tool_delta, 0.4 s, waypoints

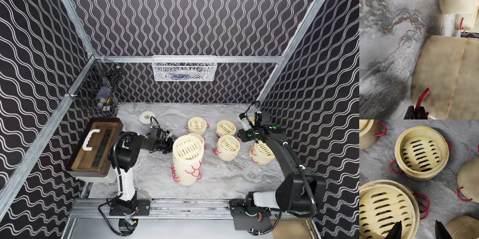R 358 727 462, -14 85 51, 95 -3 31, 37. L -7 868 447, 88 48 8, 47 -88 7, 6. Camera 895, 0 79 62, 100 0 0

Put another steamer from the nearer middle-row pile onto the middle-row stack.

R481496517505498499503 L500500500500500500498
